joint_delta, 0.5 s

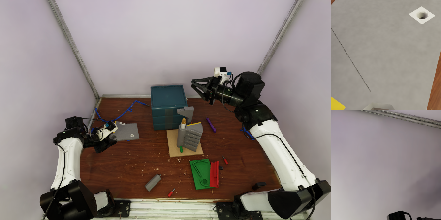R joints 17 80 92 -16 -41 75, 361 -73 474, 52 85 -5, 15 -15 -98, 20. L joints 23 72 62 -62 40 74, 272 309 184, 47 -50 -72, -80 -60 -10, 42. Camera -110 35 874, 64 1 -77, 2 -100 0

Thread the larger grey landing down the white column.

R500500500500500500499 L419602422665544576458
